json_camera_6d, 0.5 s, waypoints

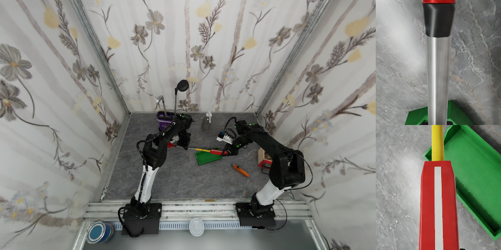R 217 171 840, -60 59 54, 35 -40 84, 27. L -10 152 928, 19 75 64, 33 -66 68, 12. Camera 897, 1 -63 -78
{"right": {"position": [0.217, 0.171, 0.840], "rotation": [-0.716, -0.698, -0.033, 0.354, -0.403, 0.844], "gripper": 0.027}, "left": {"position": [-0.010, 0.152, 0.928], "rotation": [-0.927, -0.081, 0.366, 0.326, -0.658, 0.679], "gripper": 0.012}}

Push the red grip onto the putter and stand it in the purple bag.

{"right": {"position": [0.170, 0.166, 0.858], "rotation": [-0.716, -0.698, -0.032, 0.355, -0.404, 0.843], "gripper": 0.000}, "left": {"position": [-0.010, 0.152, 0.929], "rotation": [-0.926, -0.081, 0.368, 0.327, -0.660, 0.677], "gripper": 0.000}}
